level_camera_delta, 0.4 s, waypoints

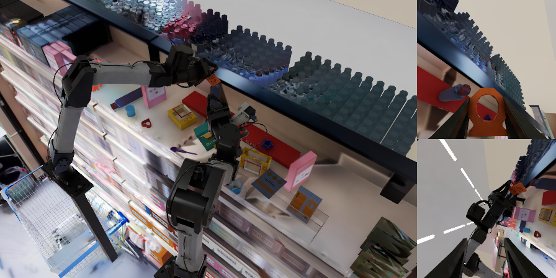R 9 706 761, -32 -20 93, 5 97 23, 62. L 8 760 997, 68 37 63, 62 -75 -24, 52. Camera 1023, 0 75 66, 100 0 0

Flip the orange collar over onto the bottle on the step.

R500501501500501500501 L509524533503497521458
